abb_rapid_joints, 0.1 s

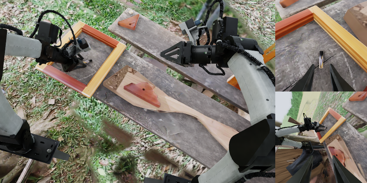R joints 15 111 102 -57 -57 -2, 385 -66 230, 0 86 -50, 49 -44 -75, 48. L joints 7 105 48 -6 37 48, 380 253 15, 44 -55 -71, -77 -63 1, 37. Camera -5 17 712, 43 -5 -90, 26 -95 17
T_ROB_R: MoveAbsJ [14.5,111.2,102.0,-57.4,-56.6,-2.1], vmax, fine, tool0;
T_ROB_R: g_MoveTo 48.4;
T_ROB_L: MoveAbsJ [6.8,105.2,48.5,-5.6,36.8,47.8], vmax, fine, tool0;
T_ROB_L: g_MoveTo 36.9;

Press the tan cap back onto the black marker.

T_ROB_R: g_MoveTo 49.6;
T_ROB_L: MoveAbsJ [6.7,99.4,52.2,-14.9,36.6,47.2], vmax, fine, tool0;
T_ROB_L: g_MoveTo 49.7;
